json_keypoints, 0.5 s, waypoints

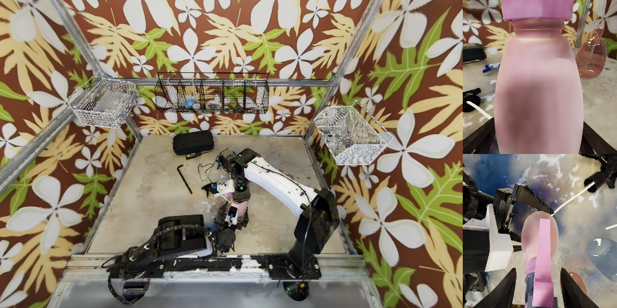R 240 -93 157, -1 -1 -100, 100 9 -1, 52. L 234 -84 46, 94 -33 -10, -33 -94 -3, 93. Camera -48 -54 797, 62 -1 -78, 0 -100 1
{"right": {"points": [241.4, -91.4, 277.2, 204.4, -96.0, 157.6, 275.6, -89.2, 156.7]}, "left": {"points": [121.0, -44.5, 58.6, 214.9, -137.1, 44.8, 252.4, -30.7, 47.9]}}

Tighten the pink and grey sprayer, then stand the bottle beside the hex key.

{"right": {"points": [241.4, -91.4, 277.3, 204.2, -95.9, 157.7, 275.9, -89.1, 156.9]}, "left": {"points": [122.3, -49.1, 61.2, 215.2, -143.3, 49.7, 254.1, -36.3, 51.3]}}
